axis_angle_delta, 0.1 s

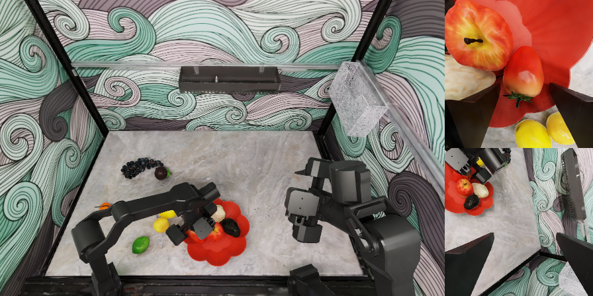R 164 -242 381, 70 29 -65, 71 -19 68, 86. L 198 45 56, 0 0 -100, -69 73 0, 68. Camera -128 -56 894, 65 0 -76, -1 -100 0

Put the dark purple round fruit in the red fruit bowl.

right position: 0.0 0.0 0.0; rotation: 0.00 -0.45 0.89 0.1; gripper: 8.5
left position: 0.0 0.0 0.0; rotation: 0.96 0.27 -0.11 0.1; gripper: 6.9
